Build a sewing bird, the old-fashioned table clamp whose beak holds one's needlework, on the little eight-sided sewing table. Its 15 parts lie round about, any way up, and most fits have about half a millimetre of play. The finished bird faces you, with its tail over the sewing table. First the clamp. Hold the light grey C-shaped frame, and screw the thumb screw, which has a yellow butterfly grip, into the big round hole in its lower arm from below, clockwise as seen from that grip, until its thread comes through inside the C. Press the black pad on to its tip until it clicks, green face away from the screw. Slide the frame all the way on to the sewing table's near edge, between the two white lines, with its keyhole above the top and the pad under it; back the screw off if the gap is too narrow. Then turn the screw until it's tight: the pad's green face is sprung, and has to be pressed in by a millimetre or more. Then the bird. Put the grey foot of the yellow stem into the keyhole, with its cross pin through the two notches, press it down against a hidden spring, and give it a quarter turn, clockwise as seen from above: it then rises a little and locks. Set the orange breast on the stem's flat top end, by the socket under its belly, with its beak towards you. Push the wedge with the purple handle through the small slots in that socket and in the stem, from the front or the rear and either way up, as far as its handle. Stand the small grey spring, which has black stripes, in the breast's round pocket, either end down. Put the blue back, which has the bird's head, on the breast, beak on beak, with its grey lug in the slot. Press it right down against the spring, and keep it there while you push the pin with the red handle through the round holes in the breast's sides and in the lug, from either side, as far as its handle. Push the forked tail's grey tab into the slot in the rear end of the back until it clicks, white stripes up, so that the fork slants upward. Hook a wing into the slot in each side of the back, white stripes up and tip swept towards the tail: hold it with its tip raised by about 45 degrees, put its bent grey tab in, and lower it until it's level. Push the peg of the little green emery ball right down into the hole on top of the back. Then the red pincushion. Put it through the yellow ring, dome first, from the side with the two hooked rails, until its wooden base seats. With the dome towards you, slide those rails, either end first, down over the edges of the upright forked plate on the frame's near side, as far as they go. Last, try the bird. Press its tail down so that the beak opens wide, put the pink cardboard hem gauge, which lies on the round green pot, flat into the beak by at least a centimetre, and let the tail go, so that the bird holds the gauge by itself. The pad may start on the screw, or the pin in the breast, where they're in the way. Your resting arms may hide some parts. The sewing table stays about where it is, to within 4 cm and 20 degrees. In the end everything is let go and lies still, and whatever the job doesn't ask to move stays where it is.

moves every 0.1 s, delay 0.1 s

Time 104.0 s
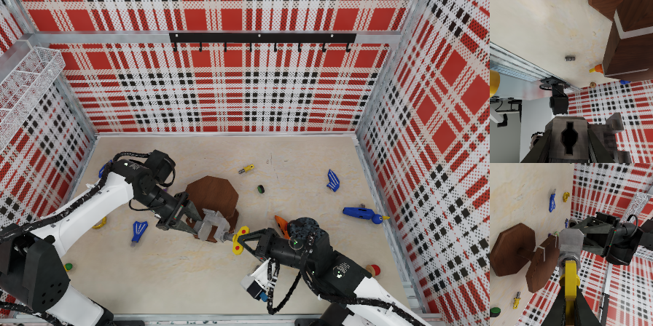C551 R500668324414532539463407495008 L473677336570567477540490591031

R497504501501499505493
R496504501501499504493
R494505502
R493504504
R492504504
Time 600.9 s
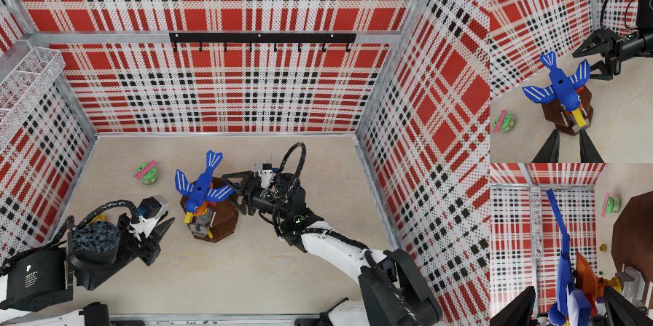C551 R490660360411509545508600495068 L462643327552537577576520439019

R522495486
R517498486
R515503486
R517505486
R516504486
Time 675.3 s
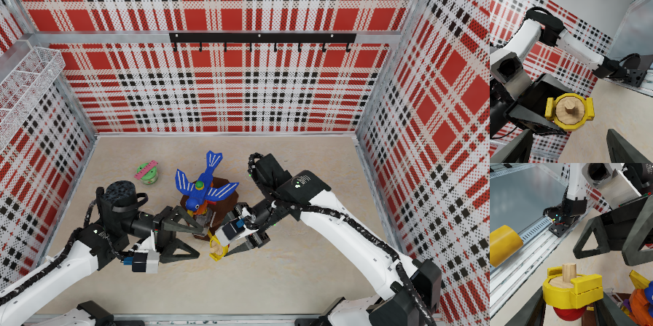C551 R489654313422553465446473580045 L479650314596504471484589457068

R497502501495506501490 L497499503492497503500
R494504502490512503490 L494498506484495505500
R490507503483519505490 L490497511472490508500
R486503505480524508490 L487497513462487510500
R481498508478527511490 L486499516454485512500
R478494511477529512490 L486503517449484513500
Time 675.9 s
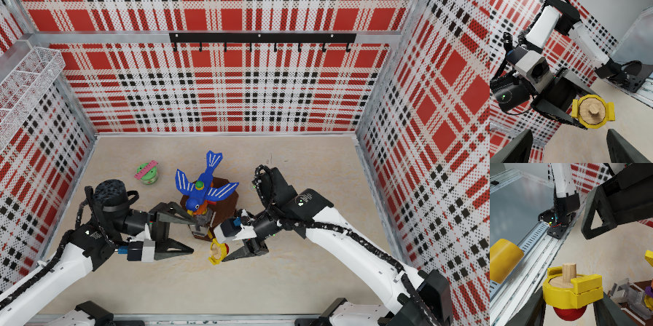C551 R488661312415545472466494594045 L475647317598503481484572433068

R476493515476533513490 L486505519447484514500
R475492518475537513490 L486504519447484514500
R475491521474540514490 L487503517449484513500
R475488524473543515490 L487506514451485513500
R476486527473544516490 L488510512454486512500
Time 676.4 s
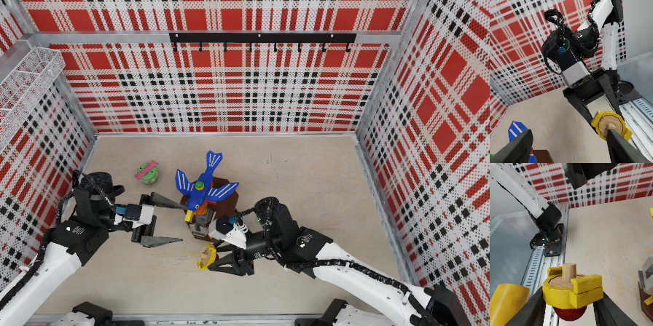C551 R480669311407535491502530595045 L469645324599510496494521403068

R479485528474545517490 L488510511457487512500
R483484529476544517490 L489513511459488511500
R486485530477543516490 L489513510461489511500
R488488530478541515490 L488512510461489511500
R491491528479539514490 L488511509460488511500
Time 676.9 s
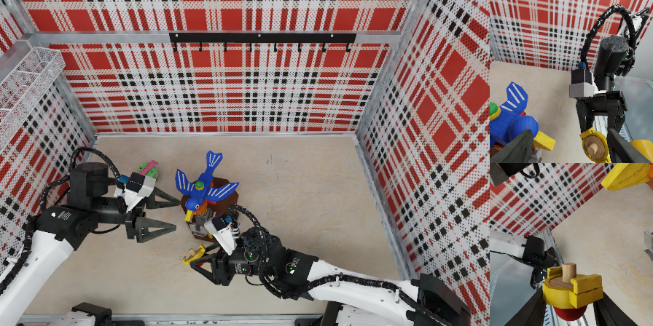C551 R472672314407532521536561570045 L465644330598521504509477403068

R492492526479539514490 L486512510456487512500
R492490525479539515490 L485515509452486513500
R490488525477541516490 L483522510449485514500
R489485525476544517490 L482530508448485514500
R490488526474546517490 L482540506447484514500
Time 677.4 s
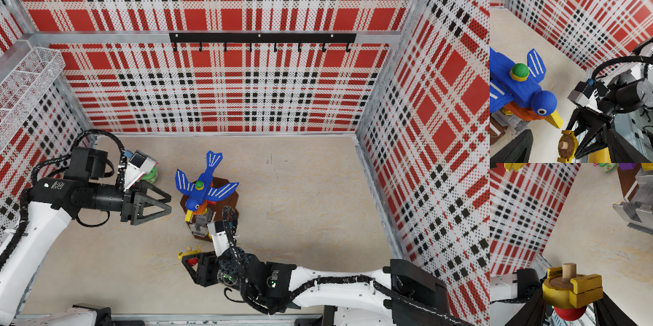C551 R466677317419538545553579529045 L459647337593536506530434431068

R492496526472547515490 L482547506447484514500
R501500533479538512490 L483550505449485514500
R509502537487528509490 L483551506452486513500
R514501534495518506490 L486542503460489511500
R512497531500512505490 L488534501468491509500
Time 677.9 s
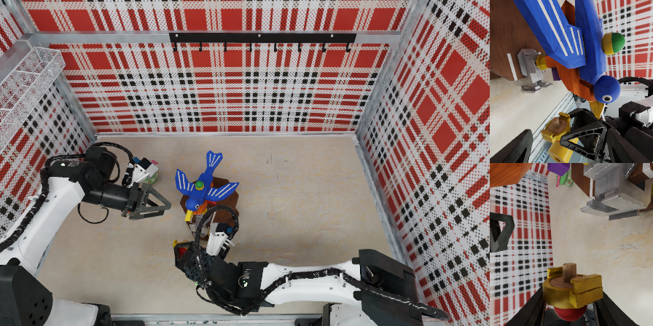C551 R464680325435547560549586486045 L453664342586550498549414485068

R507494520503508504490 L493520497479495506500
R503493512503505503490 L496511495487497504500
R501493508504504503490 L498506494492499503500
R501493507504503503490 L498505494494500502500
R501492507504503503490 L499504494495501502500
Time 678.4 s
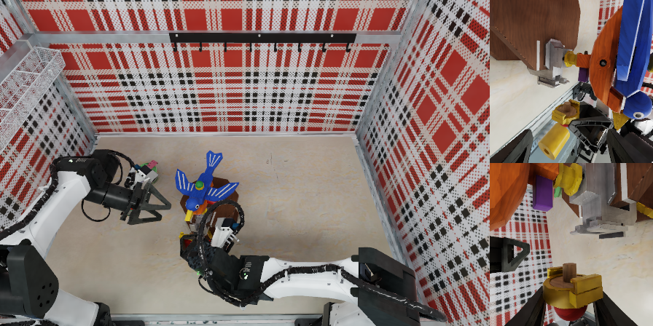C551 R465680328437547562548586483045 L451668343585553495553415499068

R501492507504503503490 L499504494495501502500
R502491508504504503490 L499504494495501502500
R502491508504504503490 L499504494495501501500
R502491508504504503490 L499504494495501501500
R502491508504504503490 L499504495495501501500
R502491508504504503490 L499504495496501501500
R502491508504504503490 L499504495496501501500
R502493507504503502490 L499504495496501501500
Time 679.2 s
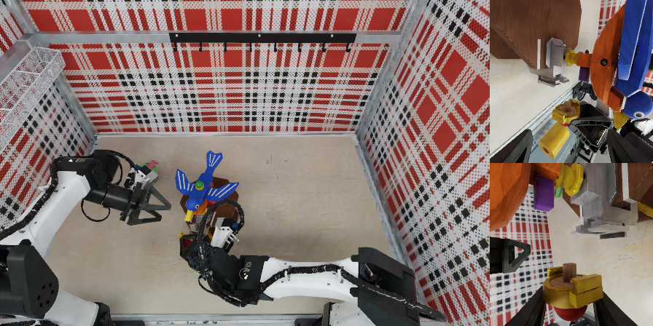C551 R465680328437546563546587483045 L451668342584553495553415500068

R502495505503502501490 L499504495496501501500
R502498503 L499504495496501501500
L499504496496501501500
L499504497497501501500
L500502498
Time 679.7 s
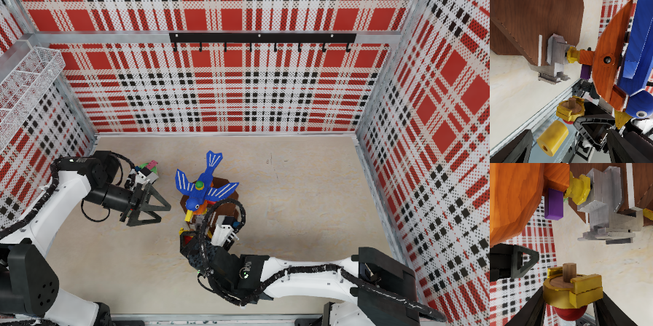C551 R465678330437543565544588484045 L451669342584553492554416503068

hold
hold
hold
hold
hold
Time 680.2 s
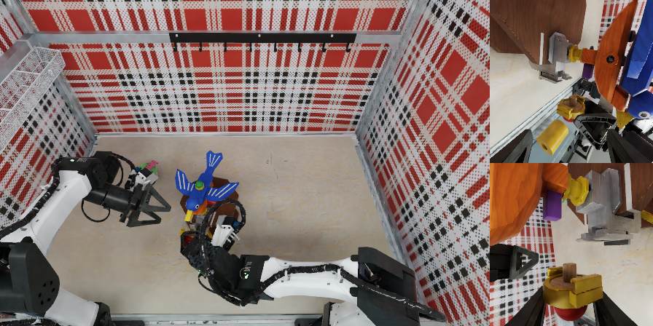C551 R466679330438544565546588485045 L451669341584554492554416503068

hold
R501499503
R502499506
R502499509
R501499509
R500500507500498500490
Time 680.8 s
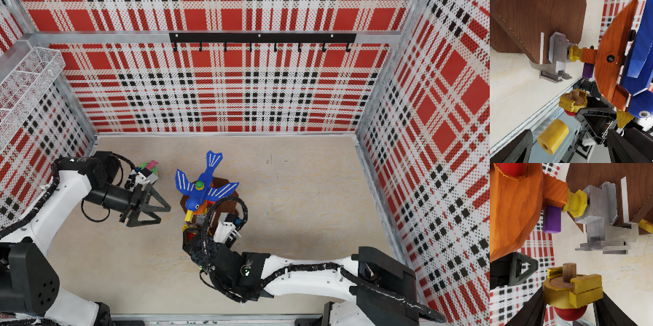C551 R467679333440543567546588485045 L451669341584554492554416503068

R499501506
R498501502
R498502502499497500490
R498502502499497500490
R498502503
